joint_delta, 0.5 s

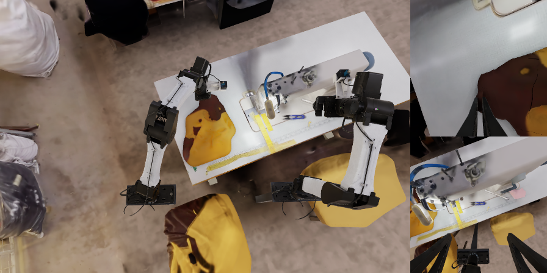R joints -12 77 97 -84 -5 -10, 271 -354 309, 45 0 -89, -1 -100 -1, 95. L joints -24 134 108 -45 15 63, 460 57 36, 17 -36 -92, -99 -3 -17, 9. Camera -77 91 1123, 29 -1 -96, -2 -100 1

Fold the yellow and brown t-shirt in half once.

L501475509503506499491
